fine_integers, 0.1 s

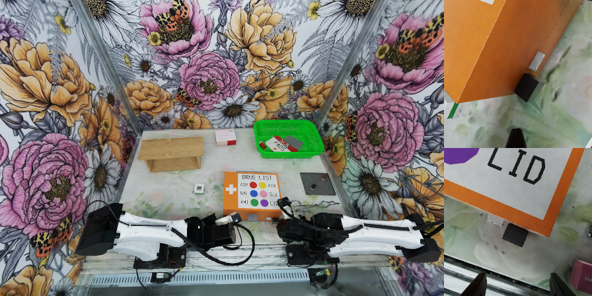R 91 -195 101, 46 15 -88, 33 -94 1, 57. L 115 71 90, 60 -26 -76, -78 -43 -46, 0. Camera -155 65 881, 65 -2 -76, -2 -100 0
9116,-19506,10126,-29342,-4976,-7548,5704,11512,7145,9020,-23348,15999,-10273,0

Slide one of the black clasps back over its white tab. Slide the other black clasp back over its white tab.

10180,-20897,9528,-29402,-6459,-8068,5816,12199,7625,9022,-22953,15686,-10296,0
